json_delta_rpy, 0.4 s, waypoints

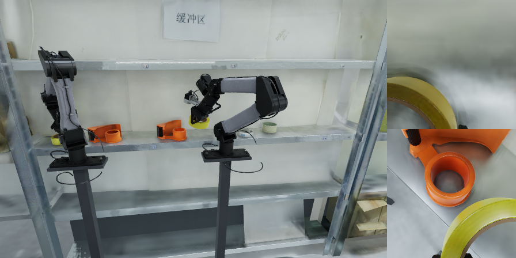R 167 -188 118, 48 40 -78, 69 -72 6, 19. L 265 439 31, 41 -6 -91, -12 -99 2, 15. Camera -841 -55 435, 94 -12 -33, -13 -99 0

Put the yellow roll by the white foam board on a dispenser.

{"right": {"position": {"x": 13.1, "y": 50.4, "z": 9.1}, "rotation": {"roll": 1.6, "pitch": -3.9, "yaw": 4.3}, "grip": 0.00}, "left": {"position": {"x": 2.4, "y": 1.7, "z": 3.0}, "rotation": {"roll": 0.3, "pitch": -0.4, "yaw": -0.2}, "grip": 0.00}}
